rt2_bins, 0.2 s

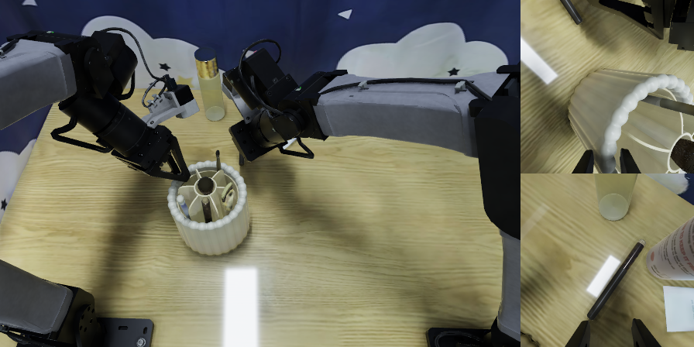R 350 74 68, 45 34 -83, 61 -79 0, 36. L 240 183 117, -8 -54 -84, -50 -70 50, 24. Camera -73 36 616, 53 2 -85, 3 -100 -1

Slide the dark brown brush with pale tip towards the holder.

0 136 135 115 132 124 127 155 128 128 128 128 128 128 201
